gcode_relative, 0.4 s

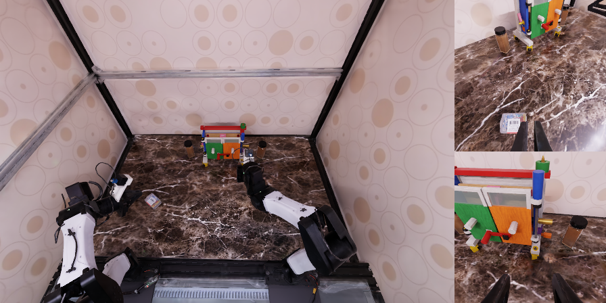R 400 -134 176, 92 14 -37, 14 -99 -2, 44. L 235 294 200, 68 -55 -50, -63 -78 0, 9. Camera -121 -72 885, 64 2 -77, 2 -100 -1

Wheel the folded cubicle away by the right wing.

T1 G91 G1 X-45.9 Y-35.1 Z5.1 A-0.4 B2.4 C6.0 S44.4
